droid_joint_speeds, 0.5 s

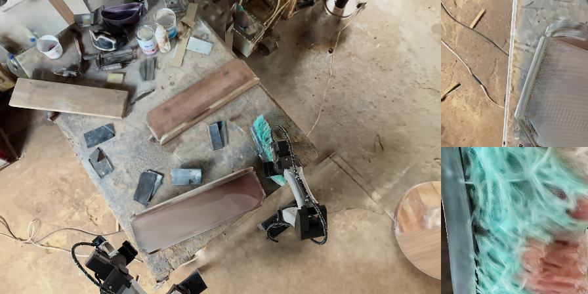R joints -24 73 47 -56 0 0, 203 -372 80, 13 -6 -99, -42 -91 0, 91. L joints 20 73 77 -70 8 10, 272 353 231, 43 1 -90, 13 -99 5, 82. Camera 98 10 1415, 24 -17 -96, -57 -82 0

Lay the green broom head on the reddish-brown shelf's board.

[0.01, 0.17, -0.20, 0.37, 0.01, 0.01, 0.02, 0.00, 0.00, 0.00, 0.00, 0.00, 0.00, 0.12]
